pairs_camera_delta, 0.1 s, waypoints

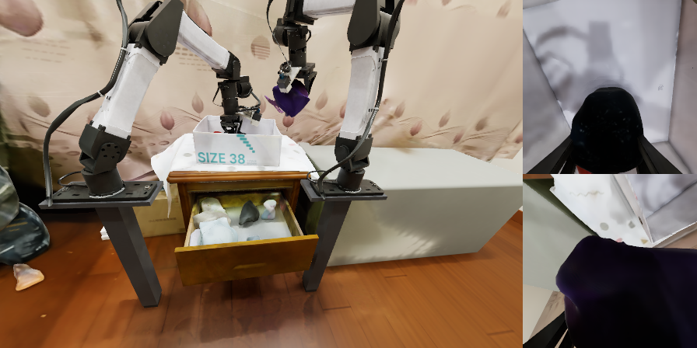R 143 -314 698, 18 67 72, -79 -34 51, 67. L -107 -152 740, 6 88 47, -13 47 -87, 58. Camera 548, 7 -87 -49

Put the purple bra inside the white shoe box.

R: position x=+0 y=+0 z=+0 rotation rx=-0.2 ry=-0.5 rz=+0.1 grip=-4 | L: position x=+2 y=-6 z=-8 rotation rx=-0.2 ry=-0.1 rz=+0.0 grip=-5
